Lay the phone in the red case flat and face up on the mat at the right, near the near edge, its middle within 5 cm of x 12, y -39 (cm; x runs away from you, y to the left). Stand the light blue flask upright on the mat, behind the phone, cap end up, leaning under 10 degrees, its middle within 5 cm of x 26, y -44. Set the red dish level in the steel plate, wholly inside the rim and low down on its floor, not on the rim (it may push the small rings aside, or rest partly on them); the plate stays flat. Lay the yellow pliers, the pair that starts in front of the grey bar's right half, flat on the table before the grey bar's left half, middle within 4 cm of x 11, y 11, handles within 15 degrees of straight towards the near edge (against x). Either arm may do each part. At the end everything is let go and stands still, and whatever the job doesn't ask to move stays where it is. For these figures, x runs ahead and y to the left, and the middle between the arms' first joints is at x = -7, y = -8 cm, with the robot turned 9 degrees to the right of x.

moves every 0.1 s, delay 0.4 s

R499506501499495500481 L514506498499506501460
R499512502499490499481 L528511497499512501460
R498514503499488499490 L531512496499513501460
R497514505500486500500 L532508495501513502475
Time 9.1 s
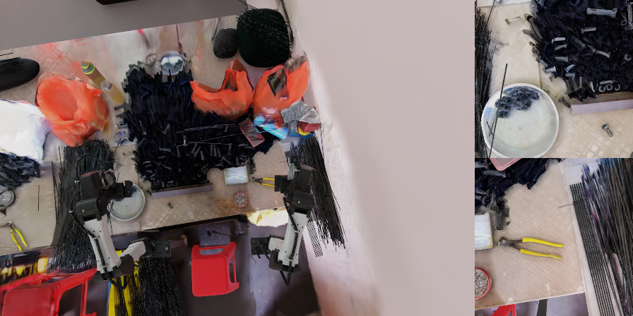C575 R556772307501589545600499499094 L380774301498588547600501503094

R496511507501485500500 L533506495503514503485
R495511507502485500500 L534507494503515503500
R495512507501484501500 L535508495503515503500
R495514507501483501500 L535508496503515502500
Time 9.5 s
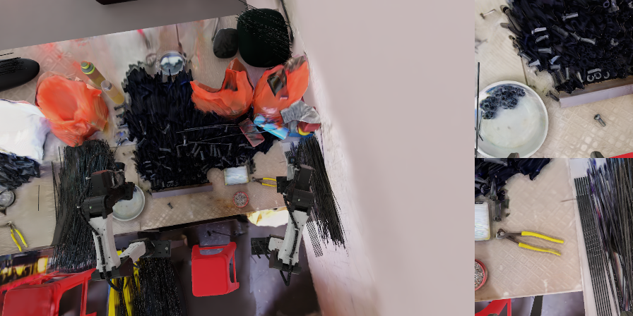C575 R556776306500591542600498505076 L387779300503591542600500493045

R496513507501484501500 L534508497503514502500
R495515508500483501500 L534509497502513502500
R495516508500483501500 L535509497502514502500
R495515508501484501500 L533508497502513501500
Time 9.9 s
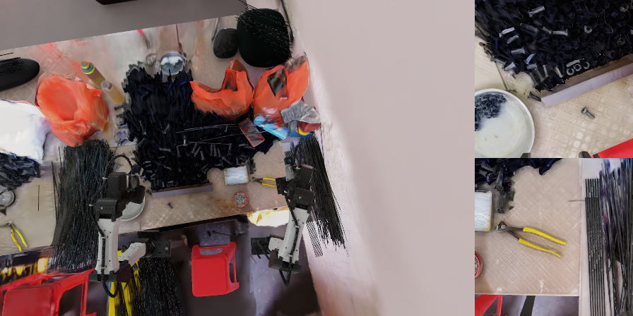C575 R555780307495591541598497520076 L401783298509591540596503473030

R495516507500484501500 L534510497502513501500
R495515507500483501500 L535512498501513501500
R495515507500484502500 L534513499501513501500
R495516506500484502500 L535515500500513501500
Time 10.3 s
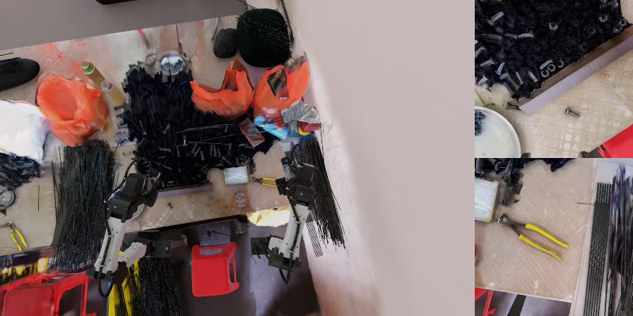C575 R555784309491592539595496532076 L412787296513592537590504457030

R494517505500483502500 L537516500500514502500
R494515505500484502500 L536515500500514502500
R494516505499484502500 L537515500500515502500
R494517504499484502500 L537516499500515502500
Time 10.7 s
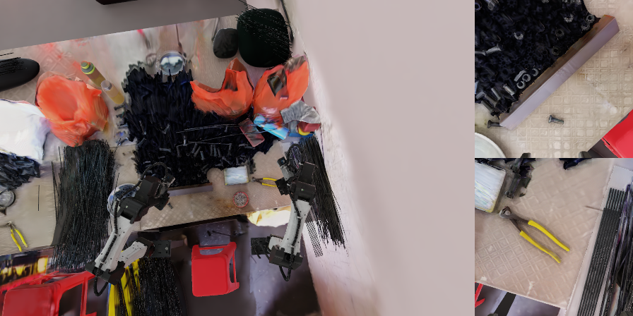C575 R554789310487593535589496545076 L424791293519592534581505442030

R494517503499485503500 L536516499500516502500
R494517503499484503500 L537516499500517502500
R494517503499484503500 L538516499499518502500
R494516503499484503500 L538514499500517501500
